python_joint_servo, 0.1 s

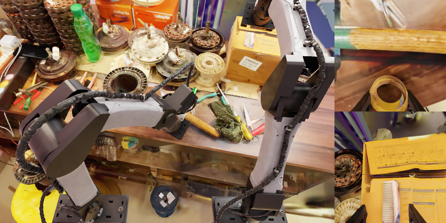R joints -3 125 132 -58 8 10, 557 -282 237, 62 -17 -77, -27 -96 0, 55. L joints -46 98 53 -22 -6 -12, 266 -20 24, 34 -20 -92, -54 -84 -1, 44. Camera -102 11 686, 55 0 -84, 1 -100 1
right.servo_j([-0.047, 2.183, 2.306, -1.012, 0.140, 0.180])
right.gripper.move(0.055)
left.servo_j([-0.803, 1.712, 0.926, -0.391, -0.099, -0.211])
left.gripper.move(0.044)

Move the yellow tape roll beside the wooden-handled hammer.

right.gripper.move(0.056)
left.servo_j([-0.799, 1.726, 0.909, -0.347, -0.084, -0.203])
left.gripper.move(0.000)
